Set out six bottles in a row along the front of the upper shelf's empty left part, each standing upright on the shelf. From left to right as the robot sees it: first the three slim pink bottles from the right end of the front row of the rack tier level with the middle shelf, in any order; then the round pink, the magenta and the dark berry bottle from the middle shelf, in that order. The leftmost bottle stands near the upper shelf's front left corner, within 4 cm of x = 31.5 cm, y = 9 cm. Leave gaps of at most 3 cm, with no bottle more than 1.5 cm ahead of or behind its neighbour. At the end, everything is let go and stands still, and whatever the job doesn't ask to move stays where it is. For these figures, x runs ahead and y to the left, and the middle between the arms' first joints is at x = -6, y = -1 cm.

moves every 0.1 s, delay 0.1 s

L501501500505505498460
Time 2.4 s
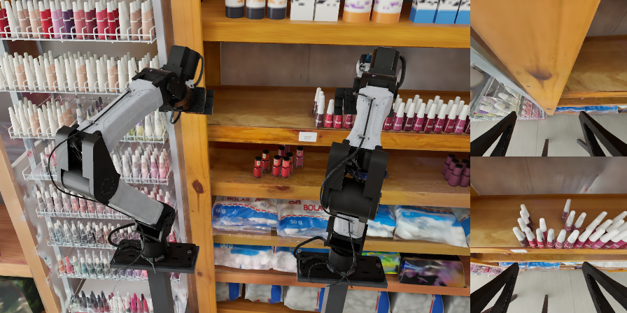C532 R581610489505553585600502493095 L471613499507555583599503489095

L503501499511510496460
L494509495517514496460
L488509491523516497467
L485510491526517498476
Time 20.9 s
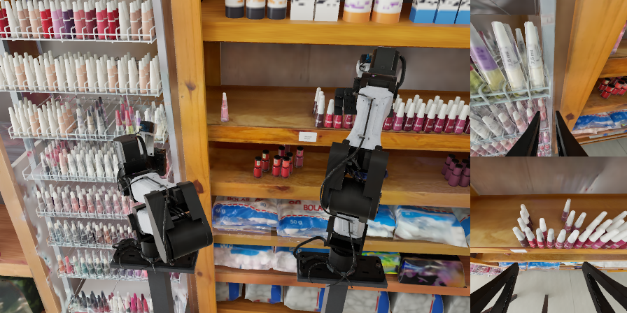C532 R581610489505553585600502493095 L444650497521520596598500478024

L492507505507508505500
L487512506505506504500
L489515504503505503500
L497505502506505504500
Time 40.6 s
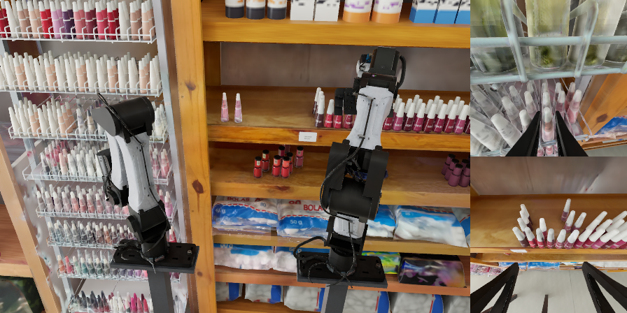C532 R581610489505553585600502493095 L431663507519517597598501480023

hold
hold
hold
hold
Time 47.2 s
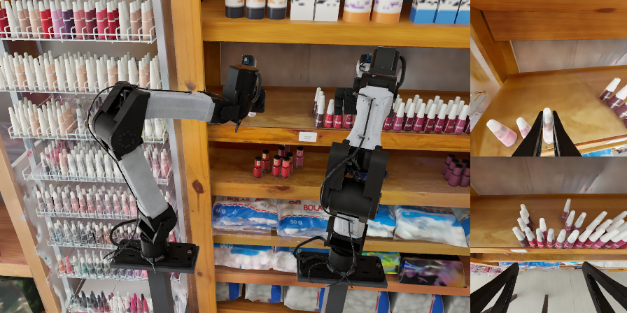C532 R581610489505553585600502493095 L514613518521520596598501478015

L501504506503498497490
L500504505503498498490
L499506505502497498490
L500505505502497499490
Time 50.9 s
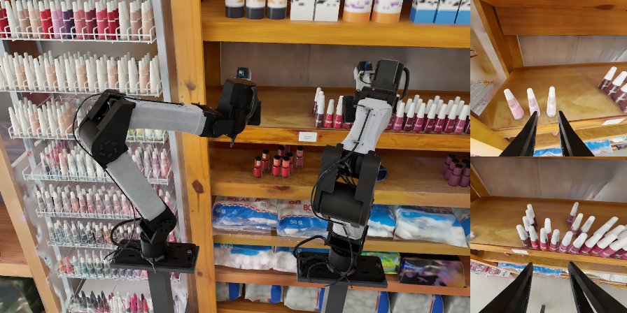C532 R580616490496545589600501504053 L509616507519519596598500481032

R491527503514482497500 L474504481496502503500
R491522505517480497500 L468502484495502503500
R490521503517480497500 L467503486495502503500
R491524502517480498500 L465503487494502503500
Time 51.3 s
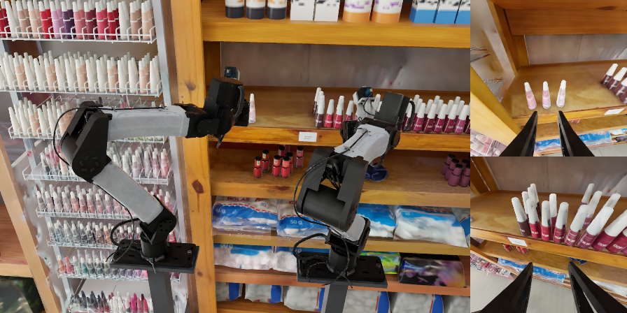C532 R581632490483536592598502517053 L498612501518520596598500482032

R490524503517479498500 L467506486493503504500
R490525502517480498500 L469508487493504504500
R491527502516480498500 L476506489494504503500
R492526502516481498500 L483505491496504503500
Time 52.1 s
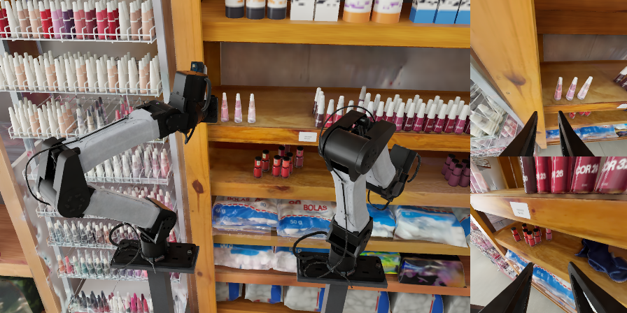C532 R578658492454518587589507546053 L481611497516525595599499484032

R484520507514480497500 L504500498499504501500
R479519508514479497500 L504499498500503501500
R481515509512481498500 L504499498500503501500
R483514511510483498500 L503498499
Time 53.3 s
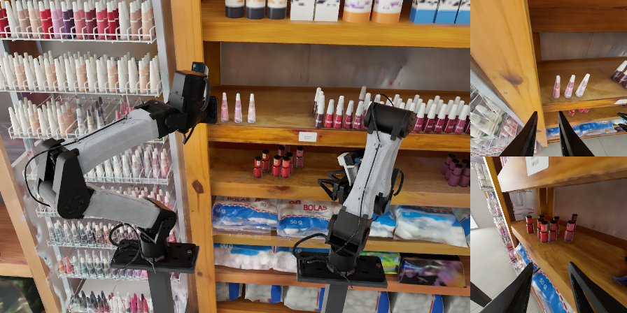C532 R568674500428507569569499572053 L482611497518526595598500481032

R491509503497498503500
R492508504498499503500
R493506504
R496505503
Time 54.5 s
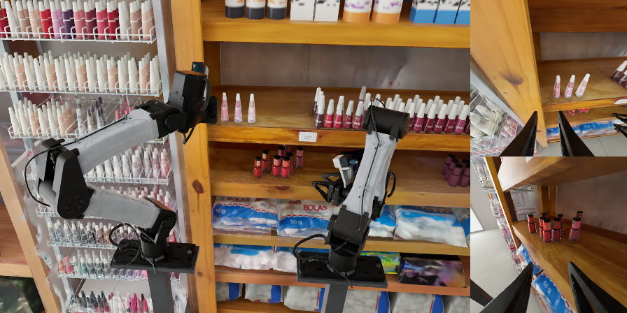C532 R565678501426506567568504574053 L482611497518526595598500481032

hold
hold
R501498500
R501497500
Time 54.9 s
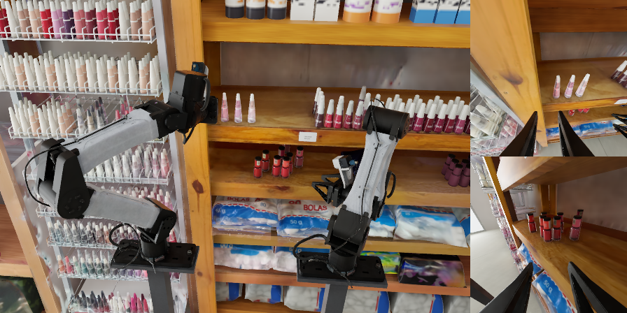C532 R565678501426507567568505574053 L482611497518526595598500481032

R501497500
R501497500
hold
hold
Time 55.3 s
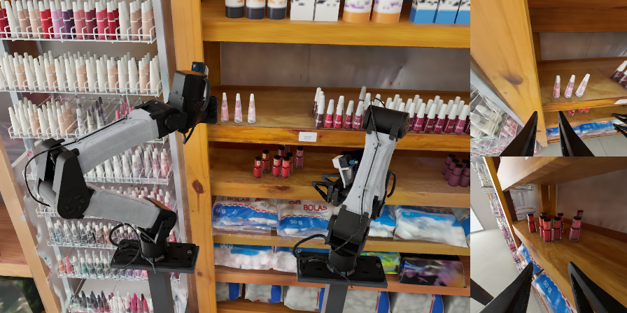C532 R565678501426506567568504574053 L482611497518526595598500481032

hold
R500500508502500499500
R501502517504500498500
R498506523503499498500
R495513524499498500500
R491515521496498502500
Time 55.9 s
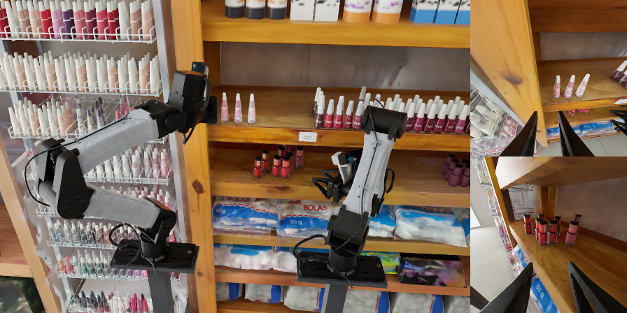C532 R565677507425505566566497575053 L482611497518526595598500481032

R490514520495498503500
R490513517494499503500
R490511516495500503500
R490511516495500503500
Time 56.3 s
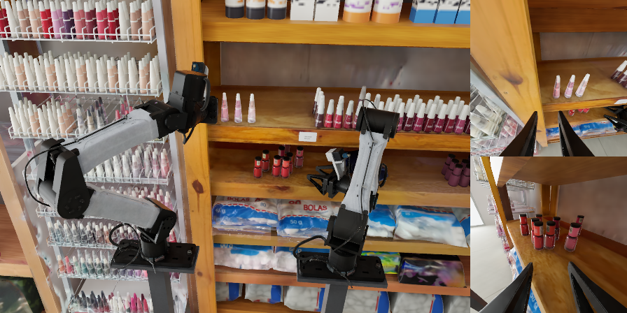C532 R562678513423505563563496577053 L482611497518526595598500481032

R490511516495501503500
R490511516495500503500
R491508517495500502500
R493506521496500502500
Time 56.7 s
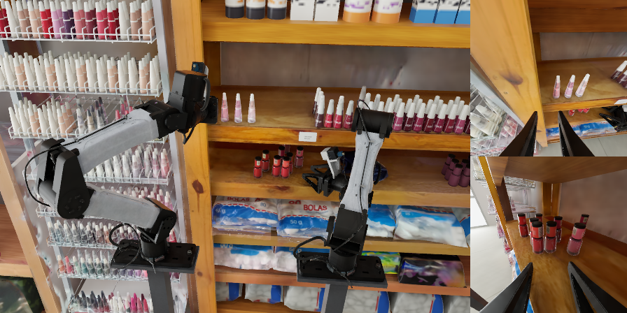C532 R559680516421506561561498579053 L482611497518526595598500481032

R493506520496499502500
R496506520497498502500
R497506520498497501500
R498506515498498501500
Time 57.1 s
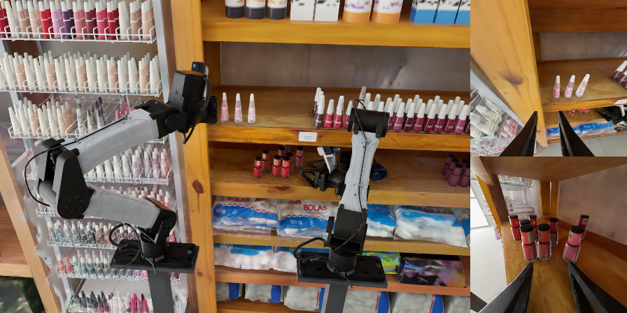C532 R557680523420506560560499580053 L482611497518526595598500481032

R499505511498498501500
R500505509
R500504510499498501500
R500504509499497501500
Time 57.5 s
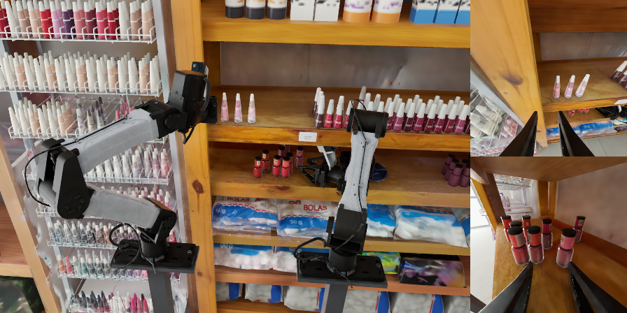C532 R558679527420506559559499580053 L482611497518526595598500481032

R500505507499497501500
R499507506498497501500
R499510503497497502500
R498511500497498502500
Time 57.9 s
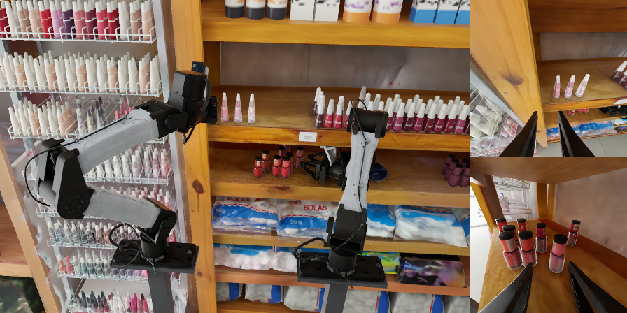C532 R559678530419506558558497581053 L482611497518526595598500481032

R498510499497498501500
R498510498497498501500
R497510498497498501500
R498508499
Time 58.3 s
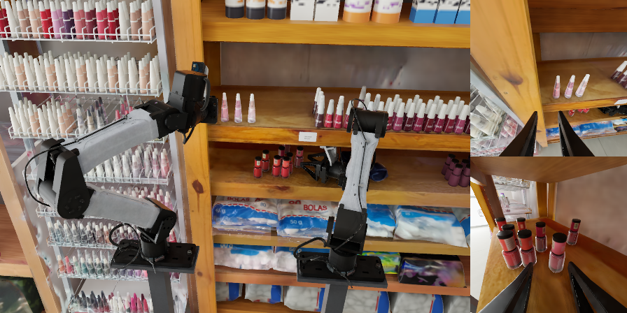C532 R559678530419506558558498582053 L482611497518526595598500481032

R498508499
R498508498
R498505499
R499502499
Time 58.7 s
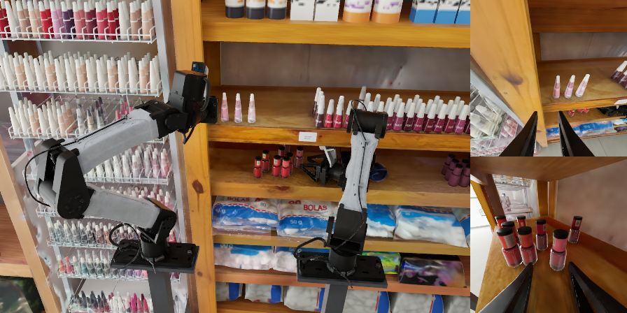C532 R559680530418506557557500582053 L482611497518526595598500481032

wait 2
R498499507500502501500
R496499512500504501500
R497498513500504501500
R497498514500505500500
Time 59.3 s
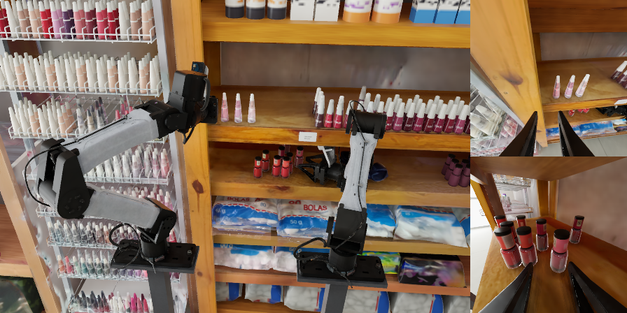C532 R557680531418506556556500583053 L482611497518526595598500481032

R499498514500506500500
R499498514500506500500
R500499511500505500500
R500498510500504500500
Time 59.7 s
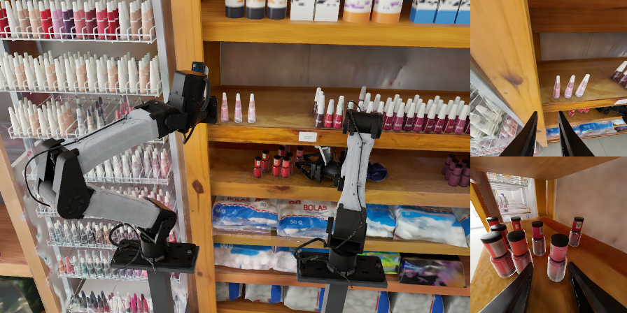C532 R555680534419506558558500582053 L482611497518526595598500481032

R500498510500504500500
R498498511500504500500
R498499510500503501500
R500500508500503501500
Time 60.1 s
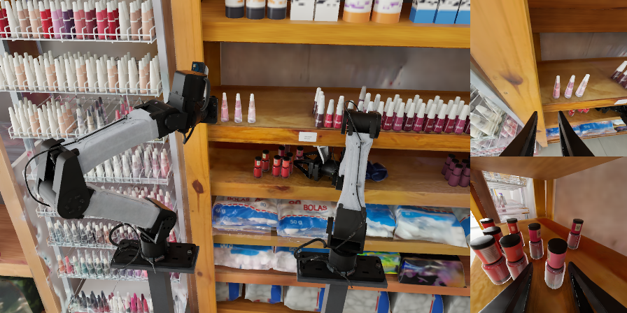C532 R554680536419506558558499581053 L482611497518526595598500481032

R503499506500503501500
R504498504500503500500
R504498504500503500500
R504498504500503500500
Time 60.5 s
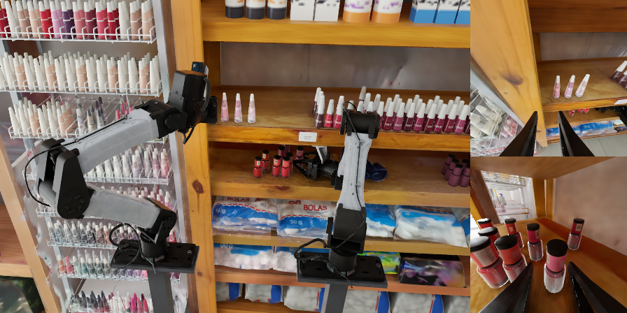C532 R554680537419506558558500581053 L482611497518526595598500481032

R504498504500503500500
R503498503500503500500
R503498503
R502498502
R502497501
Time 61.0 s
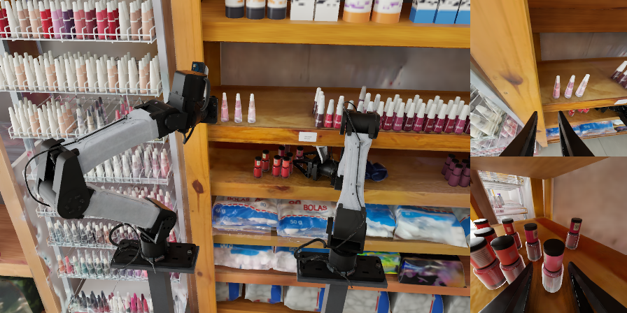C532 R554681537420506560560501580053 L482611497518526595598500481032

R501498500
R501498500
R500498500
R500498499
R500498499
R500498499
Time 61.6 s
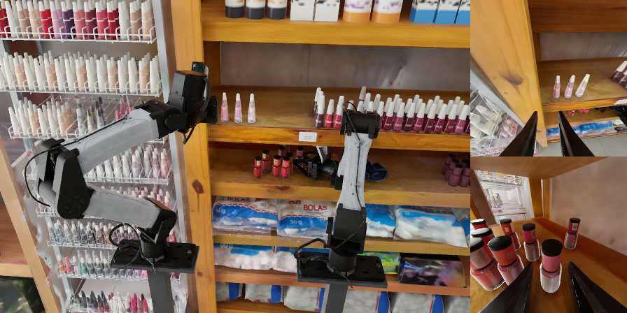C532 R554680538421506561561500579053 L482611497518526595598500481032

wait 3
R500499499500500500490
R500499499500500500490
R500499499501500500481
R500498500501500500481
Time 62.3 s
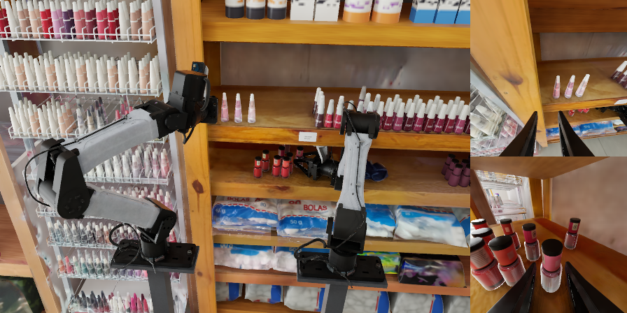C532 R554681538421506561561500579041 L482611497518526595598500481032

R500498500501500500481
R500499500500500500481
R500500500500500500481
R500500500500500500490
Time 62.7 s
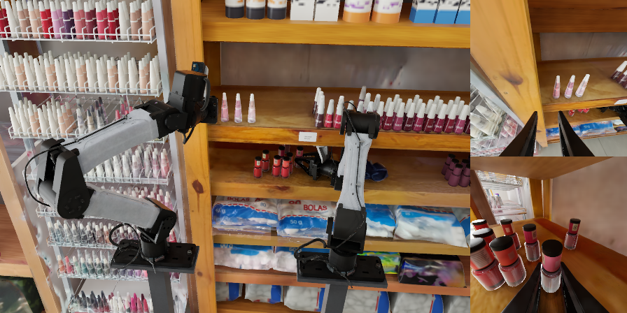C532 R554680538421506561561500579028 L482611497518526595598500481032

R500500500500500500490
R500499500500500500490
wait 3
R507496495502505500490
R514492491504511499490
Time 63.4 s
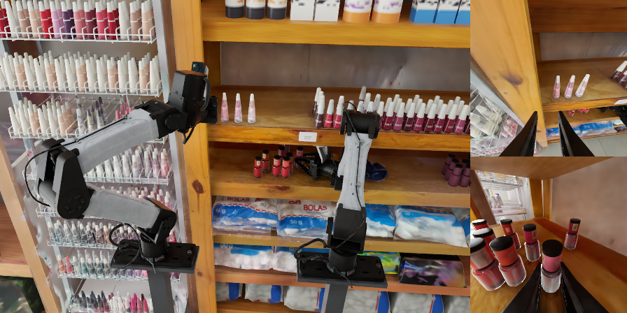C532 R554680537421506561561500579027 L482611497518526595598500481032

R514492481503511499490
R513492476504510499490
R510494473504505499490
R507495471504500498490
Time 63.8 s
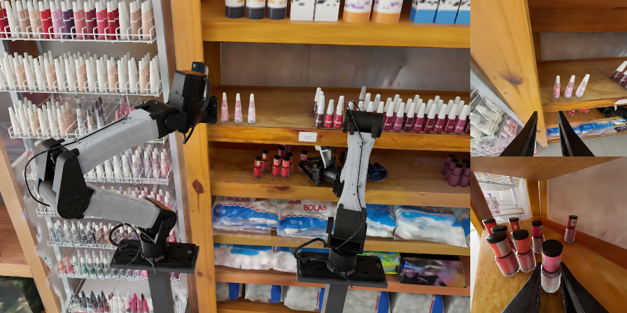C532 R557680529427506568568501573027 L482611497518526595598500481032

R507495471504496498490
R506496469503494498490
R505497468504493498490
R504498468504493498490
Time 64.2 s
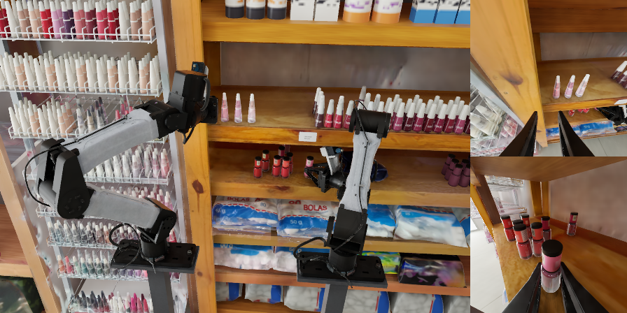C532 R561680520427507568568502573027 L482611497518526595598500481032

R504497468504494498490
R505496468504495498490
R505494468503497498490
R505493469503498498490
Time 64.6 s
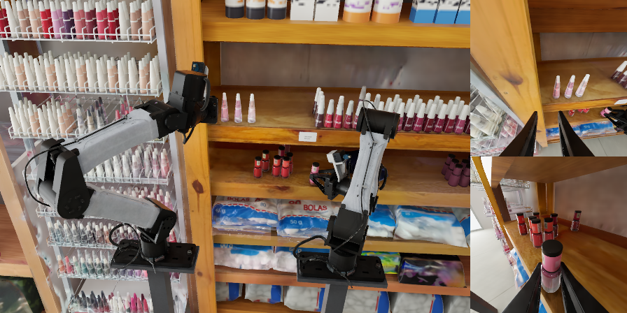C532 R563679510426506567567502574027 L482611497518526595598500481032

R505490471501502499490
R506489472500505499490
R502482475497511500490
R499476479496514501490
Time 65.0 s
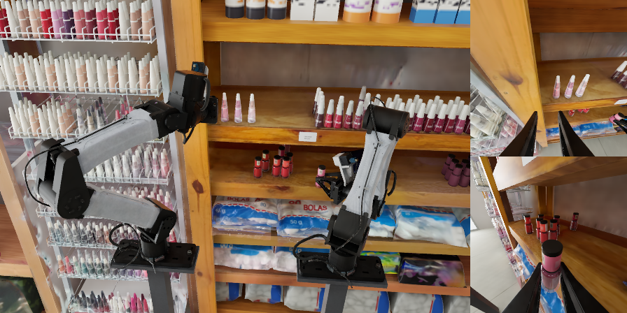C532 R566674500431507572572501569027 L482611497518526595598500481032

R489469486494518502490
R481464494492520504490
R475457500495521503490
R476453504496523503490
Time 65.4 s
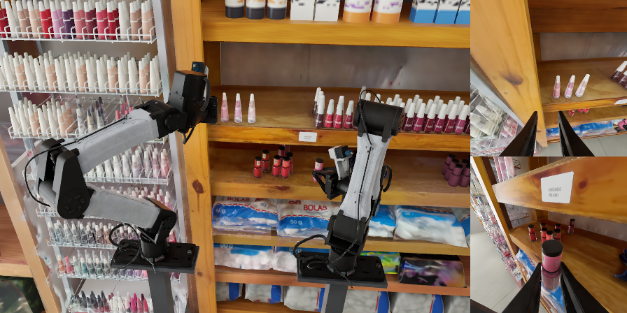C532 R560662494441508580580501560027 L482611497518526595598500481032

R480458507494526503490
R482466508489529504490
R484479511484532504490
R487483517481534503490
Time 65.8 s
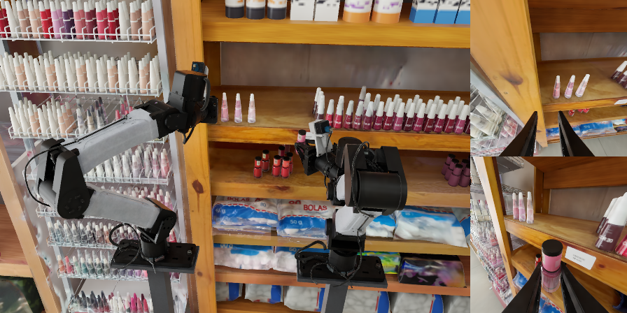C532 R544637492451496587587493549027 L482611497518526595598500481032

R495491519482533500490
R504491517487532498490
R507486515492529498490
R503478513497526498490
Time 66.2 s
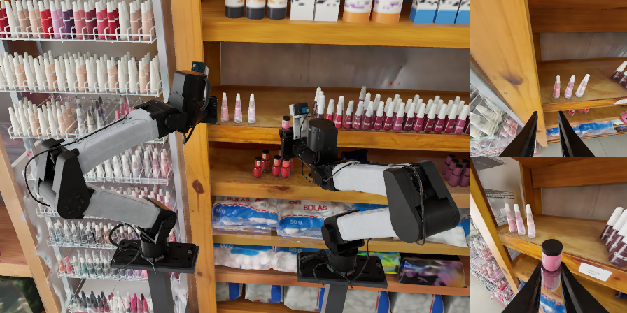C532 R535630495468506595595500532027 L482611497518526595598500481032

R492463512500524500490
R486454512502524501490
R484453517504521502490
R486460522504518503490
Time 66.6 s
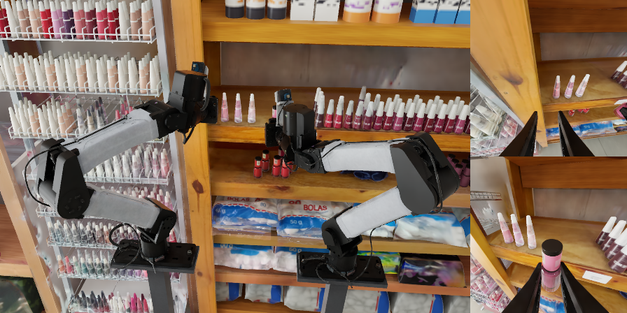C532 R528621498484508598599499516027 L482611497518526595598500481032

R493477532503514502490
R494484538504511503490
R498491543504509504490
R501493543505508504490
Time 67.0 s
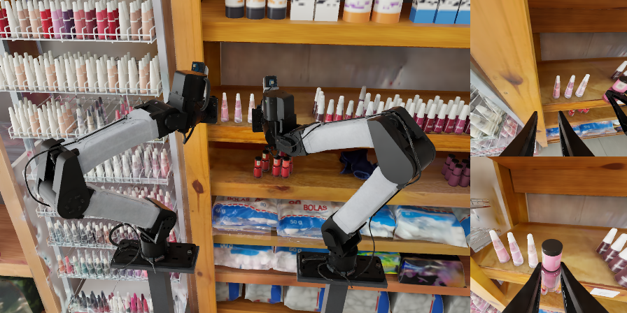C532 R524618509498509600600497502027 L482611497518526595598500481032

R500490531506505504490
R497494521506502504490
R496498514506501504490
R495502512505501504490
